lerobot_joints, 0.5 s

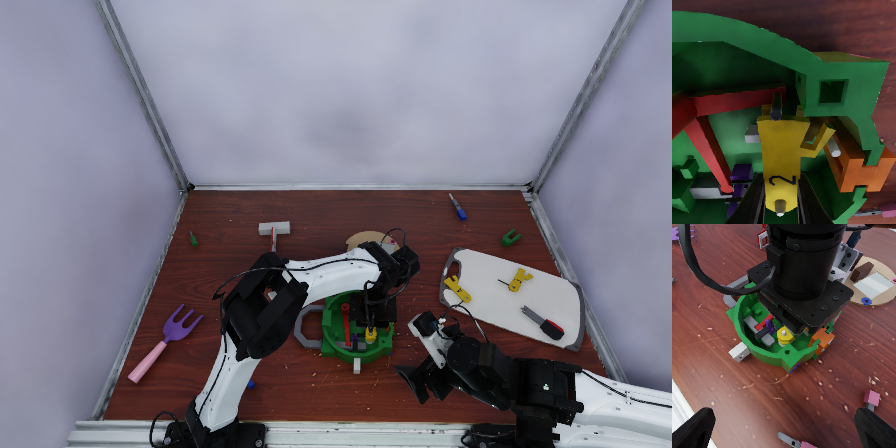R joints 69 39 23 -25 20 16, 138 -95 139, 56 56 -61, 70 -72 -1, 94. L joints -52 121 93 -62 3 -50, 239 -15 45, -3 -1 -100, -5 -100 1, 24. Camera -155 47 862, 66 2 -75, 1 -100 -2
{"right_j1.pos": 69.3, "right_j2.pos": 38.6, "right_j3.pos": 23.4, "right_j4.pos": -25.2, "right_j5.pos": 20.0, "right_j6.pos": 16.5, "right_grip.pos": 98, "left_j1.pos": -52.2, "left_j2.pos": 121.3, "left_j3.pos": 92.7, "left_j4.pos": -61.8, "left_j5.pos": 2.5, "left_j6.pos": -49.7, "left_grip.pos": 25}

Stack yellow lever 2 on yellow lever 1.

{"right_j1.pos": 69.3, "right_j2.pos": 38.6, "right_j3.pos": 23.4, "right_j4.pos": -25.2, "right_j5.pos": 20.0, "right_j6.pos": 16.5, "right_grip.pos": 98, "left_j1.pos": -52.2, "left_j2.pos": 121.9, "left_j3.pos": 91.5, "left_j4.pos": -60.0, "left_j5.pos": 2.4, "left_j6.pos": -49.8, "left_grip.pos": 0}
